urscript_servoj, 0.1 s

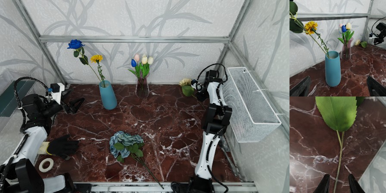R joints -15 140 131 -61 -2 -48, 538 -444 80, 32 -5 -95, 52 -83 22, 28. L joints 19 73 49 13 58 8, 378 282 299, 76 -64 -10, -65 -76 2, 95. Camera -115 -63 885, 64 0 -77, 0 -100 0
servoj([-0.2585, 2.4432, 2.2794, -1.0623, -0.0300, -0.8422]) # right
rq_move(179) # right
servoj([0.3380, 1.2724, 0.8568, 0.2346, 1.0186, 0.1353]) # left
rq_move(0) # left

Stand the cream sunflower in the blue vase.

servoj([-0.2588, 2.4536, 2.2812, -1.0549, -0.0312, -0.8424]) # right
rq_move(178) # right
